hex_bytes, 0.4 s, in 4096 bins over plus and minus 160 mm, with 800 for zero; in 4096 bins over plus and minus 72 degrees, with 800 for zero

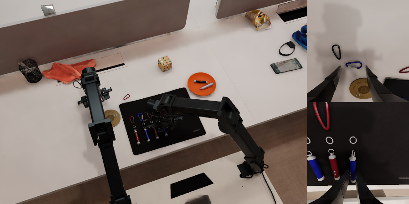R 57 1224 585, 0 100 4, 96 -1 29, 12. L -279 1216 731, -9 99 14, 89 1 46, 58. Camera 1246, 0 86 52, 100 0 0

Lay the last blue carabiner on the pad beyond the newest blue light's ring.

8028028068017FF804FFF7FA8098298018047FA542
